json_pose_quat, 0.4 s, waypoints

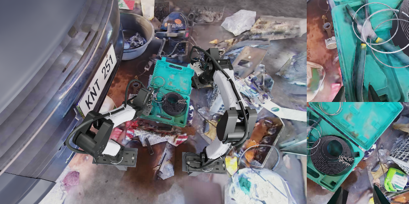R 365 -159 519, 31 19 -93, 50 -87 -1, 40. L 294 107 377, 56 -13 -82, -37 -92 -11, 29. Camera -186 33 1276, 49 3 -87, 8 -100 1
{"right": {"position": [0.365, -0.159, 0.519], "rotation": [0.052, -0.950, -0.251, -0.177], "gripper": 0.040}, "left": {"position": [0.294, 0.107, 0.377], "rotation": [0.008, 0.932, -0.197, 0.303], "gripper": 0.029}}

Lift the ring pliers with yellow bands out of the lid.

{"left": {"position": [0.296, 0.106, 0.366], "rotation": [-0.003, 0.932, -0.191, 0.306], "gripper": 0.030}}
